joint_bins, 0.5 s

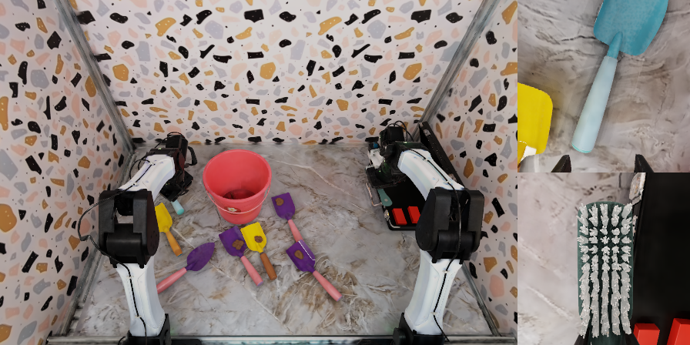R joints -2 121 101 -54 7 -13, 476 -346 104, 30 -12 -94, 13 -98 17, 22. L joints -2 118 94 -53 -14 -54, 451 332 93, 26 22 -94, 81 -59 9, 39. Camera -132 58 876, 65 0 -76, 0 -100 0

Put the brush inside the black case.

111 167 184 125 130 125 0 128 128 128 128 128 128 109
